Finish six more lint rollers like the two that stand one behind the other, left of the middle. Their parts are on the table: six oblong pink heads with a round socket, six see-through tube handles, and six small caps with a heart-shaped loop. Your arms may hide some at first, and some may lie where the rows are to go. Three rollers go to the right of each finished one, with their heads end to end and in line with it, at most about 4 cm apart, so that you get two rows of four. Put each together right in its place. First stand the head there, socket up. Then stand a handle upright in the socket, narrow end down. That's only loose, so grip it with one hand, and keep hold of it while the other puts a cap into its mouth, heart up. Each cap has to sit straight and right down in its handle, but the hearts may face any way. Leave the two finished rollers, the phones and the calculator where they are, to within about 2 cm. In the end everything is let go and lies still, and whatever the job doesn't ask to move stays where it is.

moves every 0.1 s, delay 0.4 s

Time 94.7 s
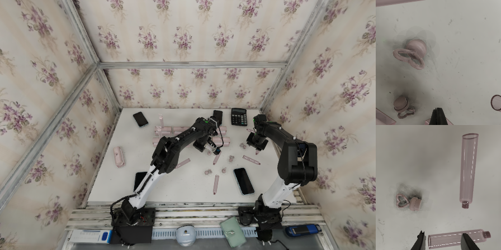C551 R600699374513598518581500441037 L521706371497600508441505420000

R463489492504500498500 L502478465502519495500
R465490492504500498500 L503480466502519495500
R464490492504501499500 L503482468502518495500
R466491492504501499500 L500483469501517495500
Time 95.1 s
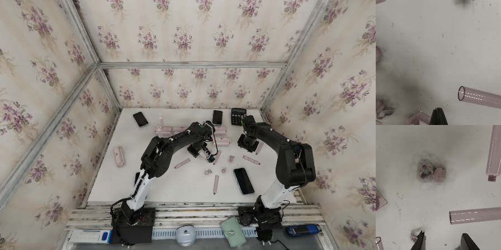C551 R586699370511598517583500445037 L513705361496600506430502429000

R468492493504501499500 L500482474501516495500
R477492496504501498500 L503480481502512494500
R490492501504503498500 L502481482502512494500
R499492504504503498500 L502482483502511495500
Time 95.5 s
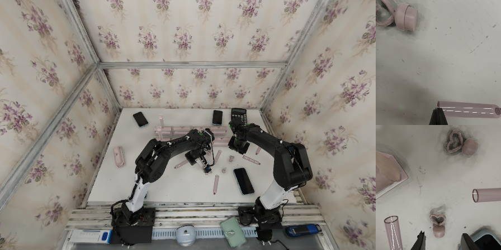C551 R573699367511598518586500448037 L511708350495600503419498441000

R503492506504503498500 L501483482502510495500
R503492506504502498500 L502482485502509495500
R502492506504502499500 L503481488502507494500
R502492505504501499500 L504479490502507494500
